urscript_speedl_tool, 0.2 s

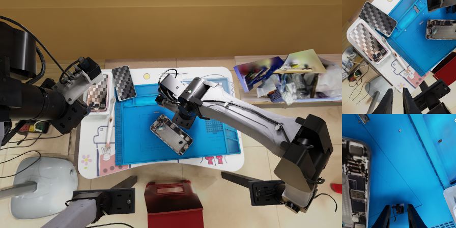R 71 645 139, 1 100 0, 46 0 89, 26. L -201 421 108, 15 97 17, 77 -1 -64, 16. Camera 663, 3 97 23, 100 -3 0

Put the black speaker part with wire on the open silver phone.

speedl(in_tool([-0.002, 0.000, 0.003, 0.00, 0.00, 0.00]), a=5) # right
rq_move(180) # right
speedl(in_tool([0.000, 0.000, 0.000, 0.00, 0.00, 0.00]), a=5) # left
rq_move(212) # left
